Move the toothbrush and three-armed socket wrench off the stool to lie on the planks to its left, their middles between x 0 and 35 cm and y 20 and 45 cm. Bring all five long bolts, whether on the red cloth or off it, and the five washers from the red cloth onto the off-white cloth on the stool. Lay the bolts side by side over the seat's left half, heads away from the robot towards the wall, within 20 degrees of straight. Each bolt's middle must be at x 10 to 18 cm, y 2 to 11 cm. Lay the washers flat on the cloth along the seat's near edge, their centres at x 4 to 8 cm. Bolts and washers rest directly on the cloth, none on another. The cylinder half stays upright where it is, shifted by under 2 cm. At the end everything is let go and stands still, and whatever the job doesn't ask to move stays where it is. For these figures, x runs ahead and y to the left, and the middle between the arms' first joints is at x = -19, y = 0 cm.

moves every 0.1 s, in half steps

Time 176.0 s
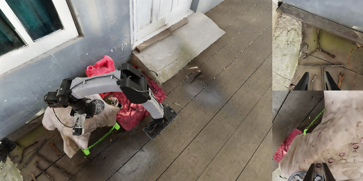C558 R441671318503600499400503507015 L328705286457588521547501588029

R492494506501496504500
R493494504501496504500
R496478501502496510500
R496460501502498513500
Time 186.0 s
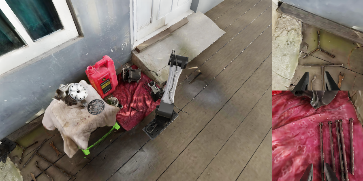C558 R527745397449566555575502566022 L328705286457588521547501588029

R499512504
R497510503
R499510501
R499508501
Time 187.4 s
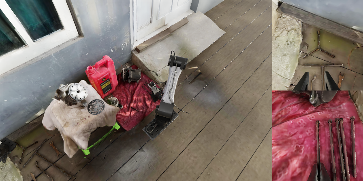C558 R527747398449565556575501566006 L328705286457588521547501588029

hold
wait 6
R501494496
R500486492496500501496
R501466496
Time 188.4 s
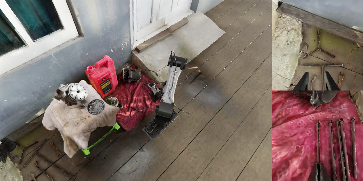C558 R527747397449565556575502566006 L328705286457588521547501588029

R500448494
R507432490499500499496
R514428488
R504420473499498499496
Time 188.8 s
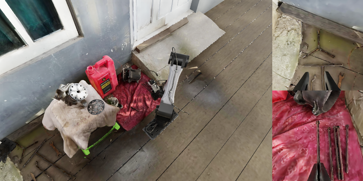C558 R527738397449565557575501566006 L328705286457588521547501588029

R494410460499494499496
R468396450497490497496
R451390444497488497496
R435390440496486496496
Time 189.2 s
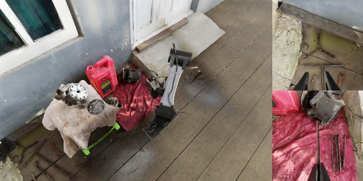C558 R524722392448564557573499568006 L328705286457588521547501588029

R431398436490488496496
R437404433484492496496
R441412429479496496496
R444420423474498495496
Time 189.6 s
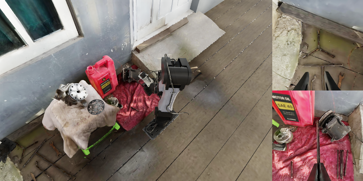C558 R511701386443561555564492576006 L328705286457588521547501588029

R445432410467500493496
R452444403463502492496
R456442410463502489496
R461432420469504486496
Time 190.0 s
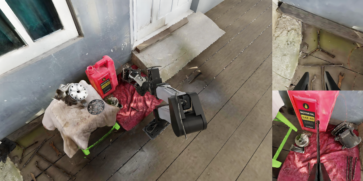C558 R497685375438563547557495582006 L328705286457588521547501588029

R462426424474504486496
R466428420479504485496
R469428420483504486496
R472430417488502486496
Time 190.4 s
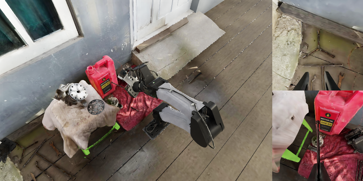C558 R484669360435569533546501589006 L328705286457588521547501588029

R473430416494502489496
R485446424497504492496
R493458435501506496496
R499464446506508497496
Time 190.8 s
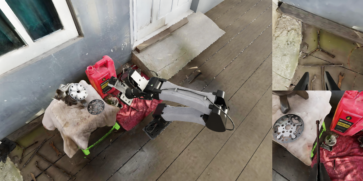C558 R476663342435573523536503593005 L328705286457588521547501588029

R505468474507512498496
R498462476509512503496
R494464472509512506496
R484464448510504507496
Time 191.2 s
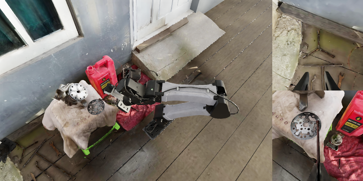C558 R474661334435573520532502595005 L328705286457588521547501588029

R490466476509508508496
R483466483509516508496
R473464482510522510496
R457458458510516513496
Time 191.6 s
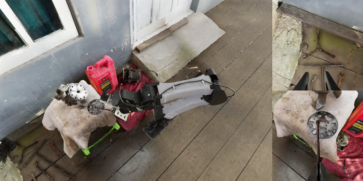C558 R471661321435574517526501596005 L328705286457588521547501588029

R467458482509520514496
R457452492509528520496
R446444487507530524496
R430444468507530524496
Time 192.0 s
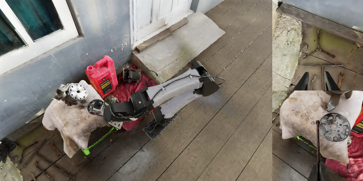C558 R467661315437575521530498596005 L328705286457588521547501588029

R445448485506528523496
R443450492506532523496
R436444491506536525496
R423448476509538523496
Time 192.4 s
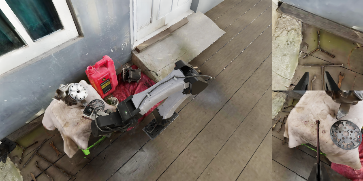C558 R458660308438573527538498593005 L328705286457588521547501588029

R445456488509532520496
R443458501509538520496
R439458511510544518496
R432462509512544514496
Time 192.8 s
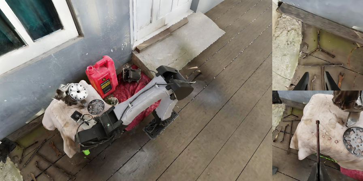C558 R446658301438570535550500587005 L328705286457588521547501588029

R440478533513544510496
R450490563516546507496
R459490574517542505496
R460502587516536504496
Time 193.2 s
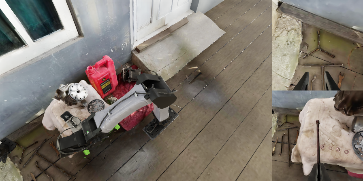C558 R434662303445570546565502576005 L328705286457588521547501588029

R464508585516526504496
R464510583516520504496
R464504566516514507496
R468502556514510505496
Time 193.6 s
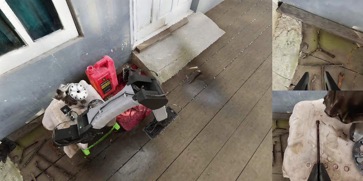C558 R429667311450570552572501569005 L328705286457588521547501588029

R471498550514506505496
R475498548514504503496
R479498547514504503496
R488498538514502500496
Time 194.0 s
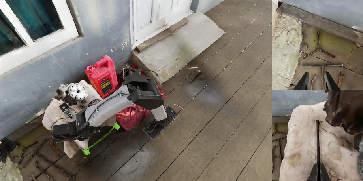C558 R425669315449568553574502568005 L328705286457588521547501588029

R492498534513502498496
R495500534513502498496
R493502535513504498496
R495504537513504496496
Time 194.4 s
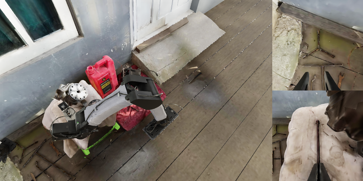C558 R423669316449567553574503568005 L328705286457588521547501588029

R495506537513504496496
R498502534513502496496
R500502531511502494496
R505502527511502494496
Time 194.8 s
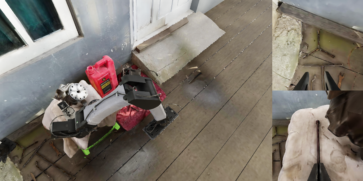C558 R422670318448567554574503567005 L328705286457588521547501588029

R507500527511502494496
R509502525511502494496
R509502525513502493496
R509500525513502493496
R509502525513502493496
R509500525513502493496
R509500525511502494496
R509502525511502494496
R509502525511502494496
R509502525513502493496
R510502527513504493496
R510502527513504493496
R510500527513504493496
R510500527513504493496
R510500527513504493496
R510500527513504493496
R510500527513504493496
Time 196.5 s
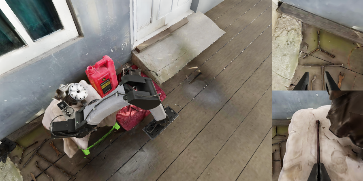C558 R421670318448566553574503568005 L328705286457588521547501588029

R510500527511504494496
R510500521508502494496
R509500514507502496496
R509500508507500496496
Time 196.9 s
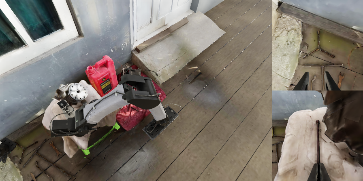C558 R421670320449566555574501567005 L328705286457588521547501588029

R510500507507500496496
R510500507507500496496
R510500507506502497514
R510500507506502497507
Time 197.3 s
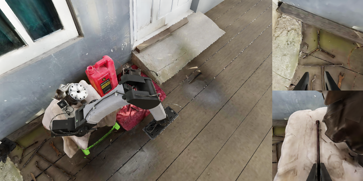C558 R421670320449566555574501567011 L328705286457588521547501588029

R510500507506502497500
R510500507506502497500
R510500507506502497500
R510500507506502497500
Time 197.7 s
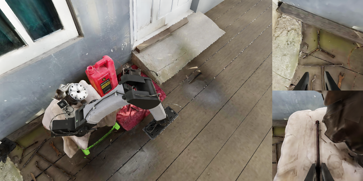C558 R421670320449566556574500567012 L328705286457588521547501588029

R509500506
R509480506503500503500
R506460503500500508500
R507438501497500514500
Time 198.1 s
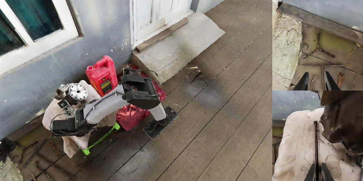C558 R422670321450565557575499567012 L328705286457588521547501588029

R506414500493500521500
R524414493492498514500
R541426484492496506500
R568448479490494490500
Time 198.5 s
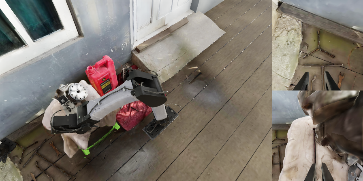C558 R425662321448564556574502567012 L328705286457588521547501588029

R586464475488494480500
R579472473487494482500
R582478493483494483500
R586482511480494486500
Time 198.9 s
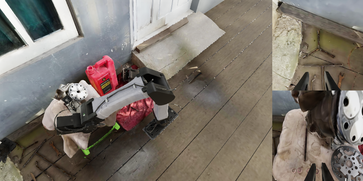C558 R435659320453570554572495569012 L328705286457588521547501588029

R594486524477494486500
R590484534477492486500
R583488538479490488500
R580494538479488488500
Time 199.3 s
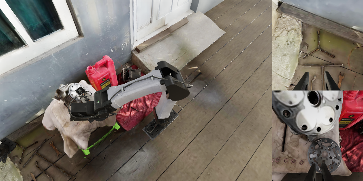C558 R449658328459577548572495569012 L328705286457588521547501588029

R576498540480488489500
R571498541481486490500
R567500540482486493500
R564502540483486495500
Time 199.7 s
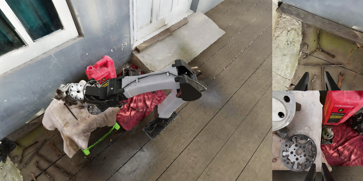C558 R461660339465583544572495569012 L328705286457588521547501588029

R559502540484486496500
R556504540486486497500
R549506542489486500500
R547506543489486503500
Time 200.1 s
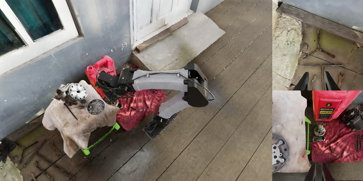C558 R470662348469586541573494568012 L328705286457588521547501588029

R539504543490486507500
R533506543493486510500
R525508543495484514500
R519510544497484517500
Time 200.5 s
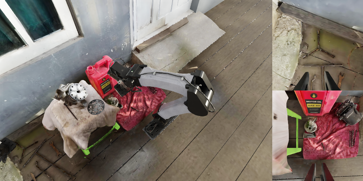C558 R483668360476590537575493566012 L328705286457588521547501588029

R515512545500484520500
R511516544503484523500
R509516545507484524500
R506518545509484525500
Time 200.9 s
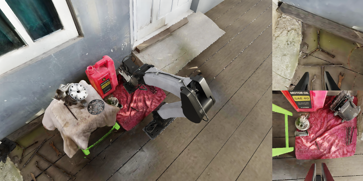C558 R492675366477591534576494565012 L328705286457588521547501588029

R505518547512484525500
R502520549515484525500
R502524549516484527500
R502528549517486525500
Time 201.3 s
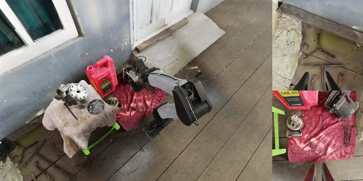C558 R501684372476591535577496564012 L328705286457588521547501588029

R504532551516486524500
R501532554519486524500
R502530558522486524500
R502530558523486525500
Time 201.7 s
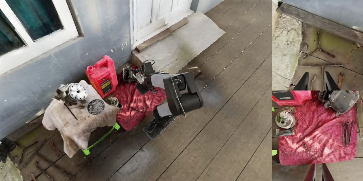C558 R509697376474591534578499562012 L328705286457588521547501588029

R502528561524486524500
R504528565527486524500
R504528565529486522500
R507528568530486521500
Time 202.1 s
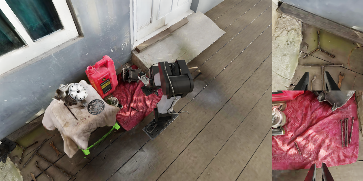C558 R516708380472590534579502561012 L328705286457588521547501588029

R509526571533486521500
R511526572533488521500
R512526573533488518500
R512526573533488518500
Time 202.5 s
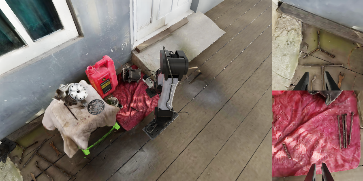C558 R523720383469589535580504560012 L328705286457588521547501588029

R515524582534488516500
R517524592537488516500
R517526595538488515500
R514524586536488515500
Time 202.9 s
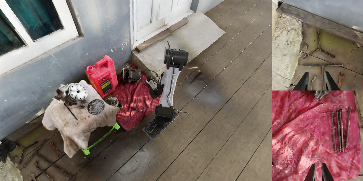C558 R528730388468587538580504560012 L328705286457588521547501588029

R505506572531488514500
R498502565530488512500
R492500557527488512500
R491508550523488514500
